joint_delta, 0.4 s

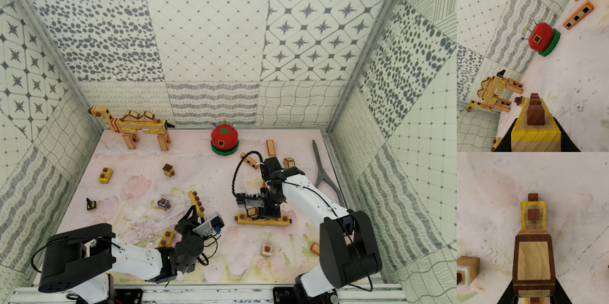R joints 18 87 61 -57 -13 -68, 256 -185 78, 1 25 -97, 100 -6 0, 31. L joints -72 96 28 49 -67 40, 249 42 116, 99 -7 -15, -16 -53 -83, 31. Camera -107 -68 869, 63 0 -77, -1 -100 0

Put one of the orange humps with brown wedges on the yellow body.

R501502494507500501469 L500500500500500500469
